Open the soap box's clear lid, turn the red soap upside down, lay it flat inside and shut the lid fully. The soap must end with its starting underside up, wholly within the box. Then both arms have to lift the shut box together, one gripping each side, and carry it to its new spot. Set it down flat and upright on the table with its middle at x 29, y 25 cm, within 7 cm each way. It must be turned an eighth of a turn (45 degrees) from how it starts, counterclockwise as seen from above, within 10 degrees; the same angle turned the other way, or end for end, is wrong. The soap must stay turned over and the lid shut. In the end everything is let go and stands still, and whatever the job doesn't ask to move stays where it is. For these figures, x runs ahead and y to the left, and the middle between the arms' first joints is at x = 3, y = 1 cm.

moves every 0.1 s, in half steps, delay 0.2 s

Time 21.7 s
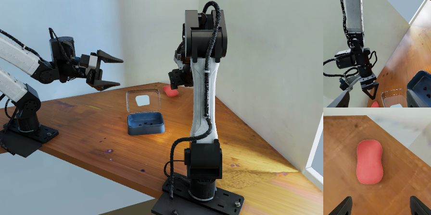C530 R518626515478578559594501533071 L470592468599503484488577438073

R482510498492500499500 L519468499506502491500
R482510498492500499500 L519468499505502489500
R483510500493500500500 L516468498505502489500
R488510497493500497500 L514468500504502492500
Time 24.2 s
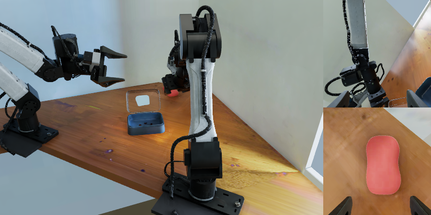C530 R512635516477583552594504534071 L473588468599499484491580440073

R496488540513502501500
R497488534513502501500
R496492530511500502500
R496494530511500502500
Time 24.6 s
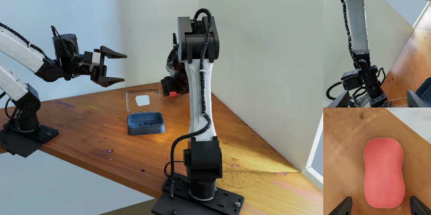C530 R511637519478582553594504533071 L473588468599499484491580440073

R496496532510500500500
R496492530510500500500
R497490524510500500500
R498490518508500501500
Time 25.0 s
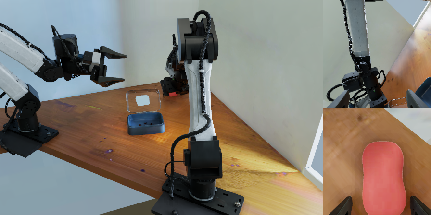C530 R511638521478581554594504533071 L473588468599499484491579440073

R499490516508500501495
R499490516508500501495
R499490516508500501491
R499492513507500500491
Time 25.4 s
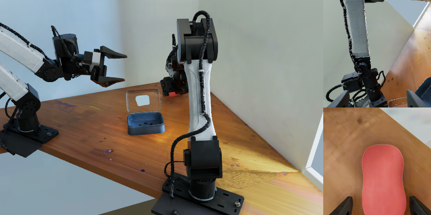C530 R511638521478581554594503533067 L473588468599499484491579440073

R500492510506500501491
R499494506503500500491
R500496503502500499491
R498498501500500500491
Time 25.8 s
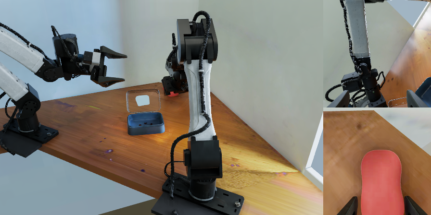C530 R511637523478579557594503533054 L473588468599499484491579440073

R498498501500500500491
R498498501500500500495
R498498501500500500495
R498498501500500500495
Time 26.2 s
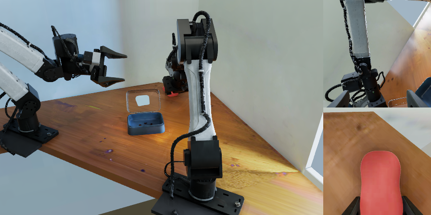C530 R511637523478579557594503533050 L473588468599499484491579440073

R500498500500500500506
hold
hold
R500472500
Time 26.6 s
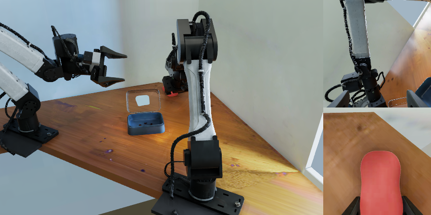C530 R510637523478579557594503533050 L473588468599499484491579440073

R500446500
R500412500
R500386497
R498366484502502506500
R496352473502506513500
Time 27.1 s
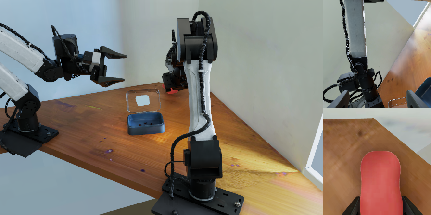C530 R510632525478580555594503533050 L473588468599499484491579440073

R484364447500516534500
R473384428497526554500
R463412406491530570500
R458432400485532579500
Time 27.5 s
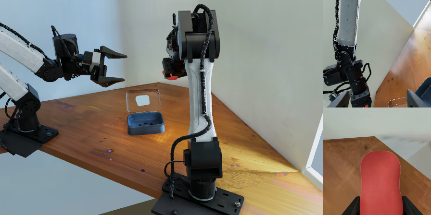C530 R510615521475577558596512526050 L473588468599499484491579440073

R455436407484532585500
R454428415487532585500
R452418416486530586500
R451414417486526586500
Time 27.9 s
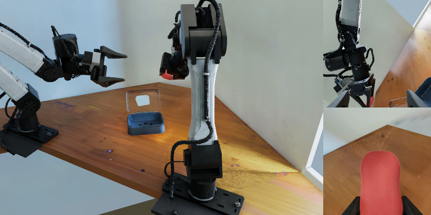C530 R504611506460573555589546504050 L473588468599499484491579440073

R452414416481524587500
R451418410478520587500
R451420407473518586500
R451422404470514585500
